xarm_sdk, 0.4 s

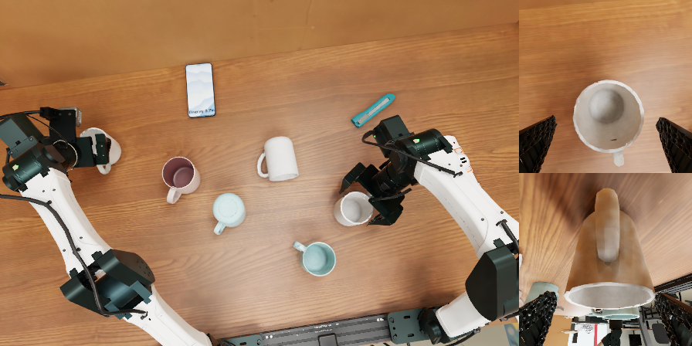R 290 -117 111, -28 41 -87, -82 -57 0, 94. L 527 492 127, 48 -7 -87, -11 -99 2, 97. Camera 225 124 957, 20 -3 -98, -15 -99 0
right.set_servo_cartesian([290.5, -117.3, 110.8, -179.9, 29.6, -55.1])
right.set_gripper_position(823)
left.set_servo_cartesian([526.5, 492.0, 126.5, 178.7, -28.9, -5.7])
left.set_gripper_position(850)

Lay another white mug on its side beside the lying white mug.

right.set_servo_cartesian([285.9, -116.0, 96.5, -180.7, 30.1, -55.7])
left.set_servo_cartesian([526.5, 492.1, 130.2, 179.3, -29.5, -5.8])
